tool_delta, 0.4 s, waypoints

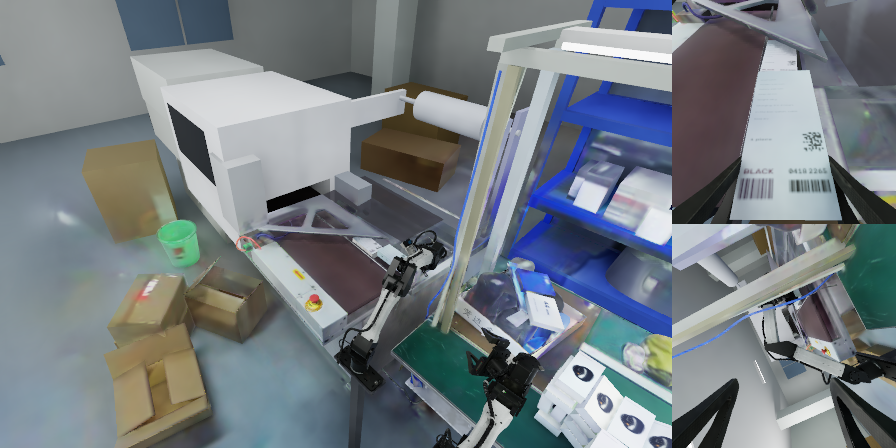R 449 951 674, -24 17 96, -36 90 -25, 94. L 322 1127 1248, -50 56 66, 80 1 60, 81. Camera 1244, 0 59 81, 100 0 0

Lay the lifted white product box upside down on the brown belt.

R500500500500500500500 L487499507499502496478
